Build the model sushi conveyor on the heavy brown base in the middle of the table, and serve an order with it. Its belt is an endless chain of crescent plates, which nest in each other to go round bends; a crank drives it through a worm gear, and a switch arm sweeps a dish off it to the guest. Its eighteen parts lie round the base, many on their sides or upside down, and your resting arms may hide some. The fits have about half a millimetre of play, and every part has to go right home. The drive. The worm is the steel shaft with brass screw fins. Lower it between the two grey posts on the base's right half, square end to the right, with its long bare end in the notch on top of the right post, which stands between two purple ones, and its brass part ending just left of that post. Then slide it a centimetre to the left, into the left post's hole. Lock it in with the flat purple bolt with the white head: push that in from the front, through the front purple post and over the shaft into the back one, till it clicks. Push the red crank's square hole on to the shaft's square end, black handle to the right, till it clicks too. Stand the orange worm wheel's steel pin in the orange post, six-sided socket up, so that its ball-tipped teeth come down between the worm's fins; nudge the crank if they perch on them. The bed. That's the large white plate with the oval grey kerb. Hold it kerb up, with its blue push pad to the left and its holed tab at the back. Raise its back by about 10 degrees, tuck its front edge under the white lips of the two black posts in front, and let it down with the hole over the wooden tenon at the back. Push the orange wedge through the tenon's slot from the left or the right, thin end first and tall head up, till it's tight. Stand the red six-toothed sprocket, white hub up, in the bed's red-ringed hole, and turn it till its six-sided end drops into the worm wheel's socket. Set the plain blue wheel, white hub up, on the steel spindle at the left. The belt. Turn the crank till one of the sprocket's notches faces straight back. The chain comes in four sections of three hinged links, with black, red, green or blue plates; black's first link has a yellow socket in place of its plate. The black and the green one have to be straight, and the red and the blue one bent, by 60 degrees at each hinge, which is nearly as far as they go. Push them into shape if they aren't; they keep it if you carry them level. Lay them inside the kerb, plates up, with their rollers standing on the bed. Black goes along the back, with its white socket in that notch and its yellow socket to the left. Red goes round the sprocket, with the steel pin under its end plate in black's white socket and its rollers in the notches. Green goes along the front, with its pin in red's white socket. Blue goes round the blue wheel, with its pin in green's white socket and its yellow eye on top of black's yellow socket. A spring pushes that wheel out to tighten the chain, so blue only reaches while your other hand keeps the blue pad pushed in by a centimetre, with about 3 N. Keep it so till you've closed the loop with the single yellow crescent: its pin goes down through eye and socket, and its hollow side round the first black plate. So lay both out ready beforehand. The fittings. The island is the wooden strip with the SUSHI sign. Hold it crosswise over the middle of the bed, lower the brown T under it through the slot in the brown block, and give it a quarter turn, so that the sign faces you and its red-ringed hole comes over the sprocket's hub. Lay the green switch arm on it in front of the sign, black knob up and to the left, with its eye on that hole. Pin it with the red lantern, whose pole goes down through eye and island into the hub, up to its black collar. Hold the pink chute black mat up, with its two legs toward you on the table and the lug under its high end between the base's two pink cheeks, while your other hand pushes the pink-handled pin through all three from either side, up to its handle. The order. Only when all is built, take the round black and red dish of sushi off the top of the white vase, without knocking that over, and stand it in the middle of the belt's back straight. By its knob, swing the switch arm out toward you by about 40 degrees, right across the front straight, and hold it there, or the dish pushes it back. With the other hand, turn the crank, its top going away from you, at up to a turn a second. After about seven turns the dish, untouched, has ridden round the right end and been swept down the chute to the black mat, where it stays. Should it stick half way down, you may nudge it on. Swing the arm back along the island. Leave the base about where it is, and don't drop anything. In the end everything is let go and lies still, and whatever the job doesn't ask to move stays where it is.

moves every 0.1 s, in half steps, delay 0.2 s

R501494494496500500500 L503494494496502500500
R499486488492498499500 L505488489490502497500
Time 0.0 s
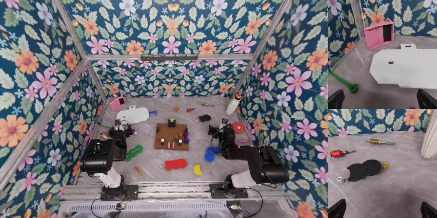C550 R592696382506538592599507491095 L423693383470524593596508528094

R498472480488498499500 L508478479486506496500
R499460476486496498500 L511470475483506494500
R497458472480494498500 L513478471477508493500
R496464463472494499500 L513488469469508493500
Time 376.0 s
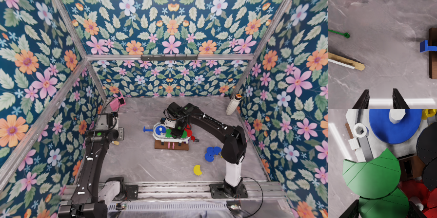C550 R518686359486599506539500592059 L436667353501583556600499501031

R502496504504502504500 L497494510
R500490504504502504500 L497494510
R500490502 L497494510
R500490502 L495494510
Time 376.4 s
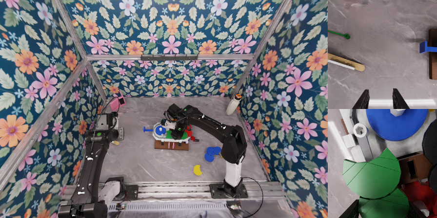C550 R519688360486599505539500592059 L435667353501583556600499500031

R500490502 L497494510
R500490502 L497496510
R500490500 L497496508
R500490502 L497496508
R500492502 L497496508
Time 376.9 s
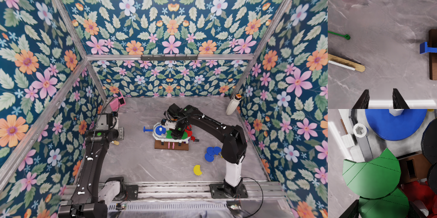C550 R519687360486599505539500592059 L435667353500583557600499500031

R500494500 L497496508
R500494500 L497496508
R500496500 L497496508
R500494500 L497496508
R500496500 L497496506
R500494500 L498496504
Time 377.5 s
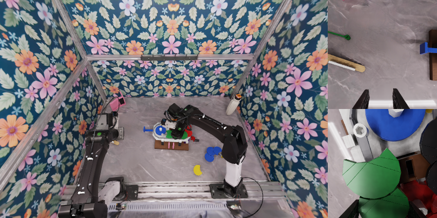C550 R519687360486599506539500592059 L435667354500582557600500500031

R500496500 L498496502
R500494500
R500496500
R500496500
R502500500
R502504500
R502510500
R500514500
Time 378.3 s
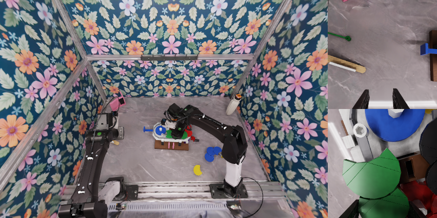C550 R518687360486599506539500592059 L435667354500582557600500500031

R498514500
R496514500
R496516500
R498518500
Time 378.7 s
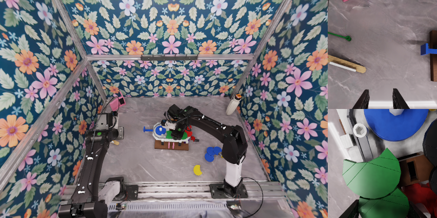C550 R518689360486599506539500592059 L435667354500582557600500500031

R498512502
R500508502
R500504500
R500504500
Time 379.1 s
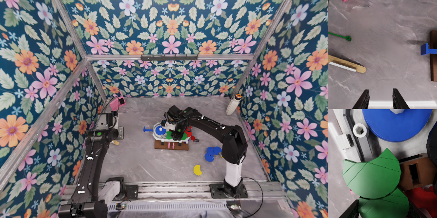C550 R518691360485599506539500592059 L435667354500582557600500500031

R500504500
R500504500
R500504500
R500504500
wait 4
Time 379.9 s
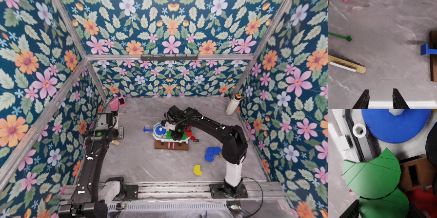C550 R518691360485599507539499592059 L435666354500582557600500500031

hold
R500502496
R501500494
R502500496500500500525
R502500496500500500525
R500498496500500500516
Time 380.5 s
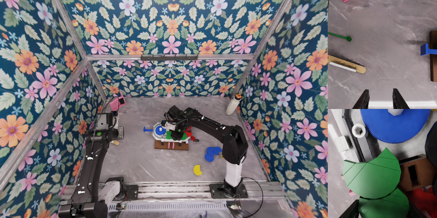C550 R518691360485599507540500592067 L435666354500582557600500500031

R498494500
R498492500
R498492500
R498492500
R498492500
R498494500
R498494500
R498496500
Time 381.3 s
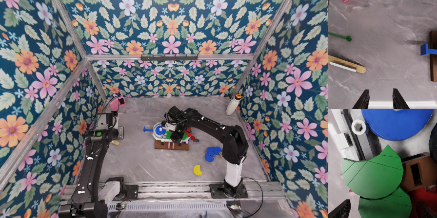C550 R519692360485599507540500592083 L435666354500582557600500500031

hold
hold
R500486498 L509512507492514501500
R500474498 L519522512484530500500
R502460498 L534542520470556499500
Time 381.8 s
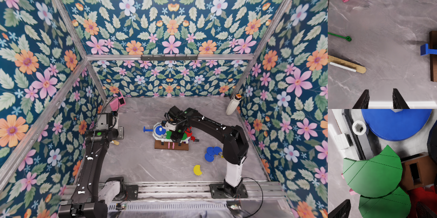C550 R519692360485599507540500592083 L435666354500582557600501500031

R502450498 L546560519460576496500
R506440497 L561570517457596487468
R511436493 L567572511460608478468
R511440491 L572566508470610465488
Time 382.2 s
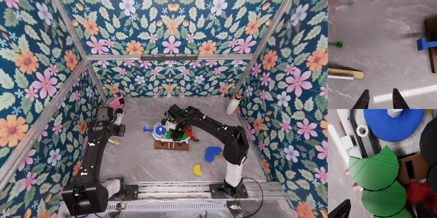C550 R519686360484598508540499592083 L438672361514589543596499471011

R511448491 L574562504477608453500
R524468482496510498500 L572552504488602442500
R537482478496522498500 L570544508495594433500
R556494466496540498500 L563538511506582426500
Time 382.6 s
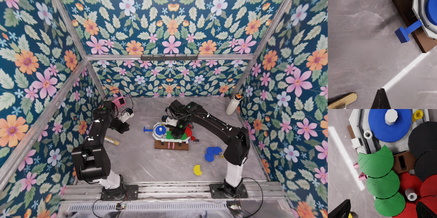C550 R519678360483598509541499591083 L445683367542589517568481430000

R571500461496556498500 L559534512513570421500
R585510457498574498500 L551526510516554423500
R593514460502588498500 L543518511516540427500
R606526453502602500500 L550508501510526441500
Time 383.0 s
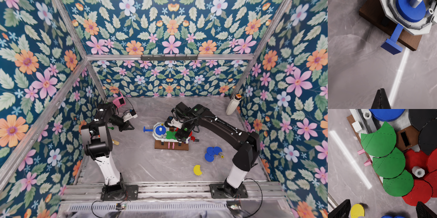C550 R529677351486598510560501580083 L450692374569572500530471409000

R612534452504612500500 L557504494505516452500
R616546452504616500500 L560498482496508465500
R614554454504618498500 L556500480491502473500
R603560459504612498500 L549506477484500478500
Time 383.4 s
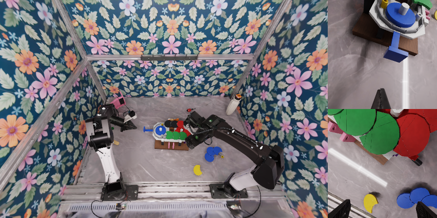C550 R547681341492599515591501541083 L453695378581558499514478403000

R597562462504604498500 L537504476484500482500
R584558471506590499500 L526500479484498484500
R573554476506580497500 L522500478481496486500
R553552490504558496500 L523500476479498486500
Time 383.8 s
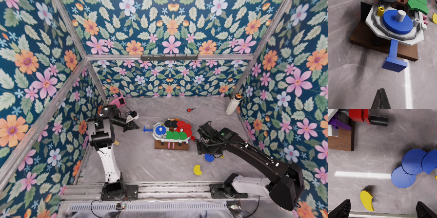C550 R564691332500599517600501490083 L456695378583556498512480403000

R538552500504542496500 L523500474479498486500
R525544511502526496500 L523498474479498486500
R515536514505514494500 L523498474479498486500
R508520515505506494500 L523498474479498486500
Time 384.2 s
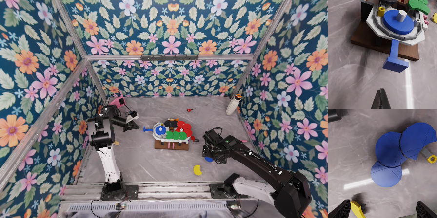C550 R570699329504599516594502466083 L456695378583556499512480403000

R507514511503504494500 L523498474479498486500
R509510509501502494500 L523498474479498486500
R510510505499502492500 L521500476479498488500
R510510503499502492500 L514502479483498492500
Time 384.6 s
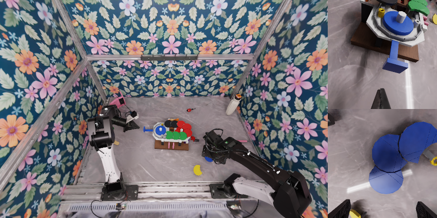C550 R570700330503598519593504464083 L457695377584554499512479403000

R512510501497502492500 L507504487487498495500
R512510501497502492500 L503504490488498497500
R512510501497502492500 L503504490490498497500
R512510501497500492500 L503504492490498499500
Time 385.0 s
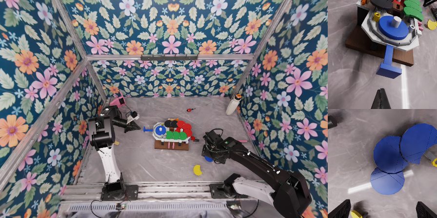C550 R570700331503598519593504463083 L459695376586551497511475404000

R512510501497500492500 L503506492490498499500
R512510501497500492500 L503504492492500499500
R512510499497500492500 L503504492492500499500
R512510499497500492500 L501504492492500499500
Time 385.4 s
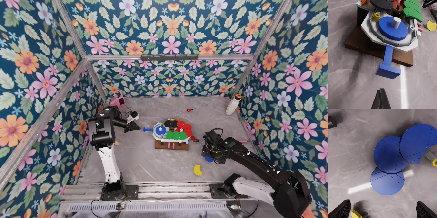C550 R570700331503598519593505463083 L459695376586551497512474404000

R510510499497500492500 L501504492492500499500
R510508501499500492500 L503504494492500499500
R510508501499500492500 L503504494492500499500
R510506501499500494500 L501504494492500499500
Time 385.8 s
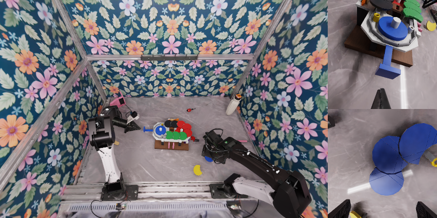C550 R570701331504598519593504463083 L459695375586551497512474404000

R508506501499500494500 L501504494492500499500
R508506499499500494500 L501506494492500499500
R508506499499500494500 L502506496494500499500
R508506501499500494500 L500506496494500499500
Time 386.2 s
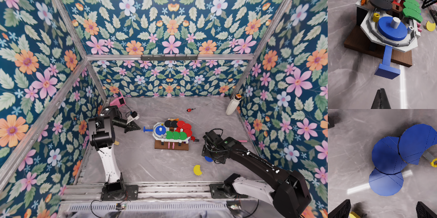C550 R570701331504598519593503463083 L459694375586551496512474404000

R508506501499500494500 L500506496494500499500
R508506501499500494500 L500506496494500499500
R508506501499500494500 L500506496494500499500
R510524503499502494500 L500506496494500499500
R509542507501502494500 L500504496
R507550511
R504546517
R500534522508500501500
